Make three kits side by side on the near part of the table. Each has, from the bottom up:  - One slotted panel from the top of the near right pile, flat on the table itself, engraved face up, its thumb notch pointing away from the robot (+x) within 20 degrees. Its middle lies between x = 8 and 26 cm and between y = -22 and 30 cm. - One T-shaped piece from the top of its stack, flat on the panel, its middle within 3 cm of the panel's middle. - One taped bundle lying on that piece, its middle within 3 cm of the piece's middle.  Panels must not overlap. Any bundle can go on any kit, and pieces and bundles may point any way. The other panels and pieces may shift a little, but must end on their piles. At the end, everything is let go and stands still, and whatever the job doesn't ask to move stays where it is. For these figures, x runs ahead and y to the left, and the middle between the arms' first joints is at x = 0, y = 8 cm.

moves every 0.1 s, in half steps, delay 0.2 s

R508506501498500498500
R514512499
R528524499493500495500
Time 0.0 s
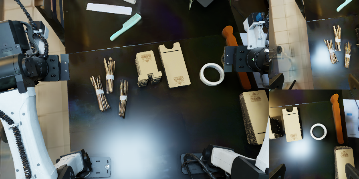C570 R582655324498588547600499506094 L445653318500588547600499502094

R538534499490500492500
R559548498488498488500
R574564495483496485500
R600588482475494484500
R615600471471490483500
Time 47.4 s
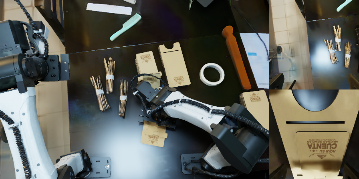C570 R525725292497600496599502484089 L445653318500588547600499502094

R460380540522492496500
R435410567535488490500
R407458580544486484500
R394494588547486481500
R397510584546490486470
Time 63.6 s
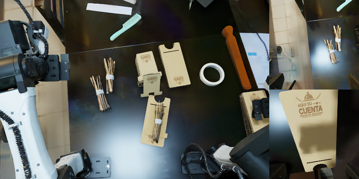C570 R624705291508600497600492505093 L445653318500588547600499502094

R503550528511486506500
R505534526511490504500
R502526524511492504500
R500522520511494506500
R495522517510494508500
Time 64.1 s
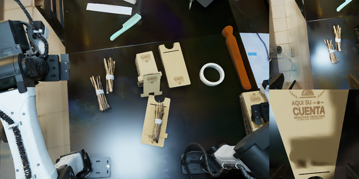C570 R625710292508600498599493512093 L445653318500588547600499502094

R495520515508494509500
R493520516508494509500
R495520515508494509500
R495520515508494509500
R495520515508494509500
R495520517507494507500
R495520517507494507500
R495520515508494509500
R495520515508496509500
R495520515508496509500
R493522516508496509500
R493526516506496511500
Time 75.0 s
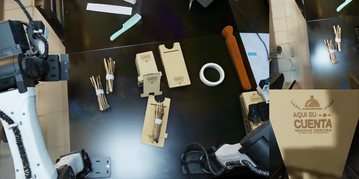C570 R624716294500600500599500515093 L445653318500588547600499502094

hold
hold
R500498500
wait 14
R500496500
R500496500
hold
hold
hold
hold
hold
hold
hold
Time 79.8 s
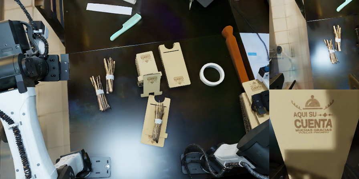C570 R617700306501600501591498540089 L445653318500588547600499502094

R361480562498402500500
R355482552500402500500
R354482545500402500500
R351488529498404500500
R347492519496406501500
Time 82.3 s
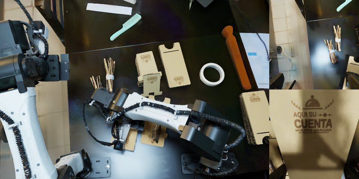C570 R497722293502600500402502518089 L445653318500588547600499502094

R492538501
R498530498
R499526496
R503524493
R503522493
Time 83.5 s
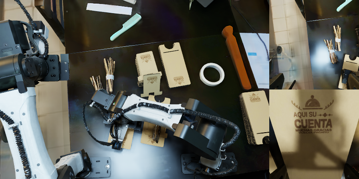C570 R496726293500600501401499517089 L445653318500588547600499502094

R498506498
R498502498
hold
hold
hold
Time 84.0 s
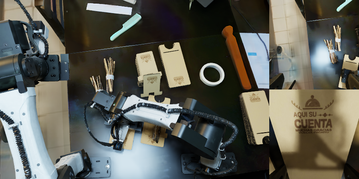C570 R496727293500600500401500516089 L445653318500588547600499502094

hold
R499502496
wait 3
R500508498
R500514498
R500516498
R500514500
R498506500
hold
R496500501500500500514
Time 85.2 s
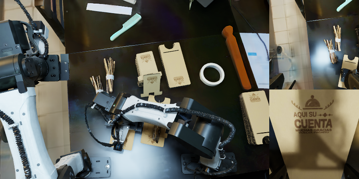C570 R496730293500600500401500516089 L445653318500588547600499502094

R498500500500500500505
hold
hold
hold
hold
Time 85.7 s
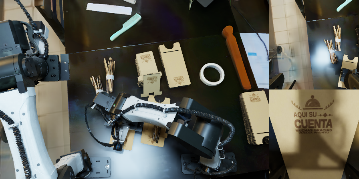C570 R496730293500600500401500516093 L445653318500588547600499502094

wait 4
R498490500
R496482501
R494466503
R494448503
R498420502502504500500
R506398501502508500500
R520398511511536504500
R530404521520562511500
R538424532525584516500
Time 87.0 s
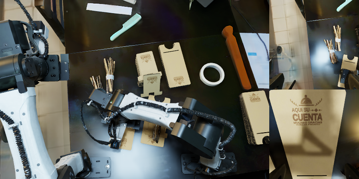C570 R494721294499600501402499518093 L445653318500588547600499502094

R543446537528596517500
R544464541526600522500
R534468551530604529500
R526464556531606537491
R519460560532606543491
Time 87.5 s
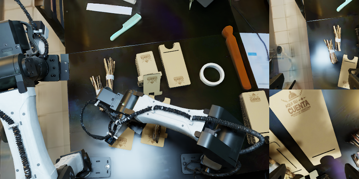C570 R502714295495599513422488561093 L445653318500588547600499502094

R517460560533604547494
R519460560532604551500
R521460559532602555500
R521458559531602557500
R519456560531600561500
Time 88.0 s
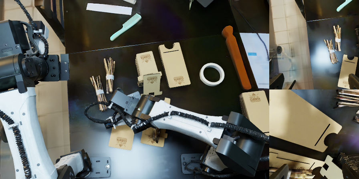C570 R508713300490595530471468590084 L445653318500588547600499502094

R519454560532600563500
R521454559530596566500
R520454557530594568500
R520454557529590570500
R522454555529588570500
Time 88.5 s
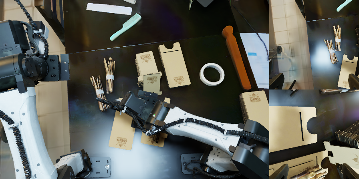C570 R514713304486587546529459586084 L445653318500588547600499502094

R522454553529582570500
R521452551529578570500
R519454549528574568500
R519452549528570566500
R519454547528564564500
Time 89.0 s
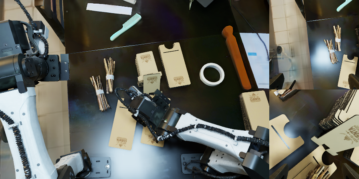C570 R519713308484579559573469561084 L445653318500588547600499502094

R520456545527560562500
R518458545527556560500
R516460546527554558500
R511472551525546550500
R508482554524538542500
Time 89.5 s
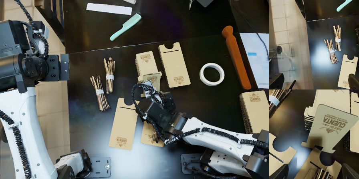C570 R523715312484571569594489533084 L445653318500588547600499502094

R503486552522528533500
R500492547520522523500
R499486539520516519500
R498480535519514517500
R499474529517512515500
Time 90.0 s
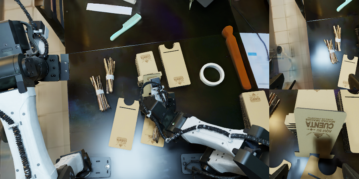C570 R523718316485567572597497523084 L445653318500588547600499502094

R500472524517512513500
R502472522514510512500
R504474520514510512500
R506476519514510510500
R506476519514510510500
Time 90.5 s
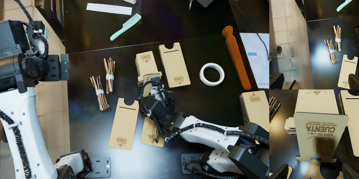C570 R523718317483565574597499522084 L445653318500588547600499502094

R506476519514510510500
R506476519512510510500
R505476517512510510500
R505476517512510508500
R505476517512510508500
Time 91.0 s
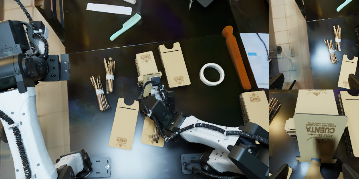C570 R523718317483565574598500522084 L445653318500588547600499502094

R505476517512510508500
R505476517512510508500
R505476517512510508500
R505476517512510510500
R503478516512510508500
R502480514512508508500
R504484509509506506500
R503486508507506507500
R503486508507506505500
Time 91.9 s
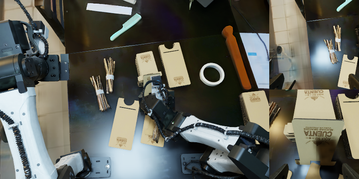C570 R523717319484563576598501520084 L445653318500588547600499502094

R503486508507506505500
R503486508507506505500
R503486508507506505500
R503486508507506505500
R503486508507506505500
R501488506507504505500
R501490504505502503500
R500492502
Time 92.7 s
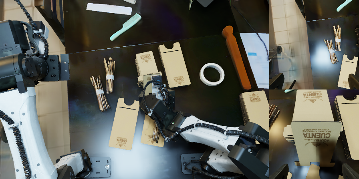C570 R523716319485562577598501519084 L445653318500588547600499502094

R498492502
R500492502
R498492502
R498492502
R500492502
R498492502
R498492502
R498492502
R498492502
R497496509
R497502515
R496508523501500504500
R492516526
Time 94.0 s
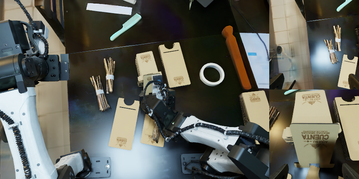C570 R524716320485560578598502517084 L445653318500588547600499502094

R488520523
R483518517498492500500
R478512514498490502500
R480508512498490502500
R481506507498490500500
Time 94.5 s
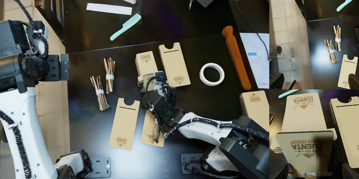C570 R524718325486559579599504514084 L445653318500588547600499502094

R483506505498492500500
R482506503498492498500
R484506503498492498500
R484506501496492499500
R484506501496492499500
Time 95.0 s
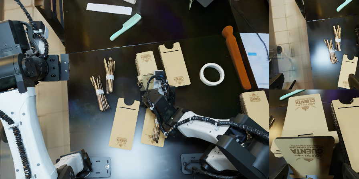C570 R524718325486559580599505514084 L445653318500588547600499502094

R484506501498492498500
R484506501498492498500
R486506501496492499500
R486506501496492499500
R486506501496492499500
R486506501496492499500
R486506501496492499500
R484508501497494496508
R486508502499498492507
R486506502501500492505
R489500504504504491500
R492498501504504491500
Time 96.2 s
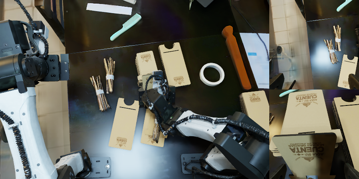C570 R523720326486560578599503515091 L445653318500588547600499502094

R496498501503502493500
R498496502
hold
hold
hold
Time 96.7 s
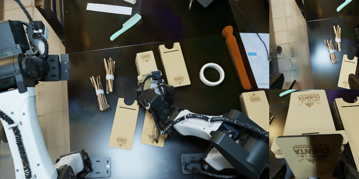C570 R522720326487560579599501515091 L445653318500588547600499502094

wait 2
R502502498
R503506495
R503506495
R501506496
R501506496
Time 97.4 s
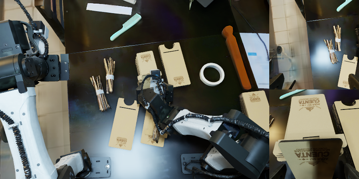C570 R522719327488559580599501514091 L445653318500588547600499502094

R501506496
R501504496
R501504496
R501504496500500498467
R500504498500500498467
R500504498500500498482
R502504498498500498493
R502504498498500500493
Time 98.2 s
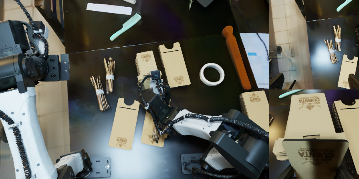C570 R522719326489559580599500514066 L445653318500588547600499502094

R502504498498500500493
R502504498
R502504498
R502504498
R502502498
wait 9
R501496496
R501488494
R502478489
R502466487502498502490
R495446485
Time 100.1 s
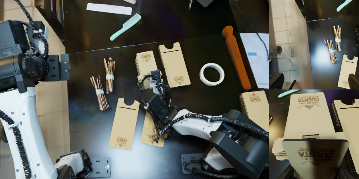C570 R523719325490561579599499513065 L445653318500588547600499502094

R491430485505498505504
R486424480501502504500
R486424478496504501490
R484446468485508497490
R487468464477510494504
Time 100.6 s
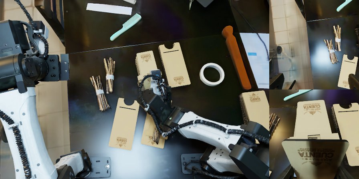C570 R520708321487562577599501515065 L445653318500588547600499502094

R486488456466514492500
R483504450458514491490
R475522438444516492490
R470532426435516491504
R465534417428518495500
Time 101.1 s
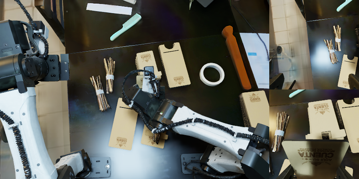C570 R514702315492575565600503509065 L445653318500588547600499502094

R461534407422518496500
R460534404418518498490
R460534400416518499490
R462542399417518501504
R460548402419518502500
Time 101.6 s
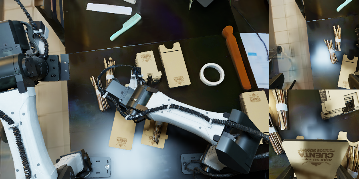C570 R502705304495596529600506497065 L445653318500588547600499502094

R471574416429514503490
R478592433440512503490
R487590451458506502504
R495584470472504503500
R495566485483502505490
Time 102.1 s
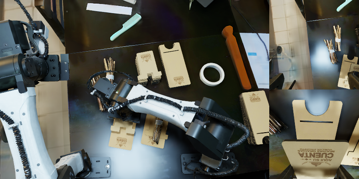C570 R496718290496599490599503487065 L445653318500588547600499502094

R493550493489502506490
R493536497493502505504
R497528496494500503500
R503524493494500501490
R505524493494500499490
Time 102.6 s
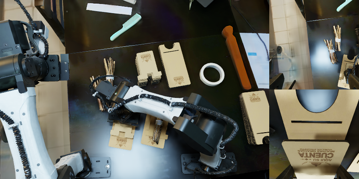C570 R495723290493599487599505486065 L445653318500588547600499502094

R507524493494500499504
R507522493494500499500
R507522493494500499490
R507522493494500499490
R507522493494500499504
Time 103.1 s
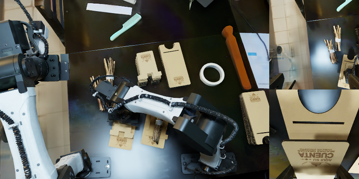C570 R494723290493599487599505486065 L445653318500588547600499502094

R507522493493500497500
R507522493493500497490
R507522493494500499490
R507520493494500499504
R507530493493500497500
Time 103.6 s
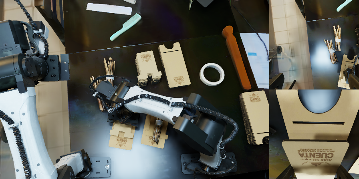C570 R494723290493599487599505486065 L445653318500588547600499502094

R507536495493500497490
R507542495493502497490
R509546494493502497504
R507542495494502499500
R508536497494502499490
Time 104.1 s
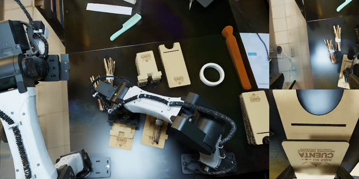C570 R495726290494599486599504486065 L445653318500588547600499502094

R506530497
R507526495494502499504
R507526493494500499525
R509524492494500499525
R509524492493500497516
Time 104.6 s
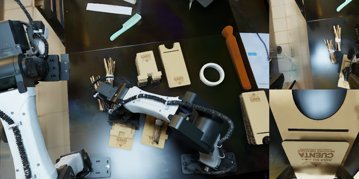C570 R494727290493599487599505485081 L445653318500588547600499502094

R509524492493500497500
R509522492493500497500
R509522492493500497500
R509522492493500497500
R509522492493500497500
R509522492493500497500
R507520493
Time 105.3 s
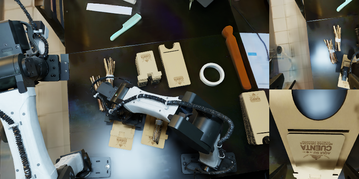C570 R495728290493599486599505485089 L445653318500588547600499502094

R505514495
R505514495
R505514495
R505514495
R505514495
R505512495
R505514495
R505514495
R505512495
R505512495
R503506495 L503506506498500498500
R502498498 L506512511
R500482498 L510524523493500497500
R498466498 L512536532489498494500
R496436501 L521560551482498493500
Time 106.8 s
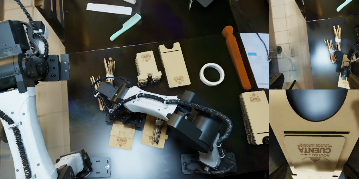C570 R495728290493599485599504484089 L446654319501589546600499501094

R492406503 L527576562478496492500
R499366504500500500500 L546602573474494492500
R510334500 L557620581471492495500
R552342531500524498505 L568634575467490498500
R587354564500546500505 L571640568468488502500
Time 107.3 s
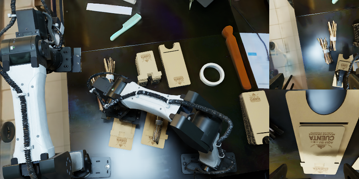C570 R492717292494599484599504484089 L455669329508595531600492499094

R624392590500568498500 L572644552469488506500
R633420598499578496500 L574646540469488510500
R634440588502580498500 L568640526474488511460
R635452575502580500500 L562634515476488512460
R643458562502580500500 L540608509484488511473
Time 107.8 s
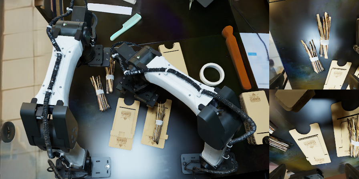C570 R511703313488598488584504445093 L472697339507599507600493500077

R646460557504582499500 L524588508490490512494
R648460544506584501500 L505564507496490509500
R649462536508584501500 L497552505497492509500
R651464526510586500500 L494540501497494507500
R651464524512586500500 L493530497495496507500
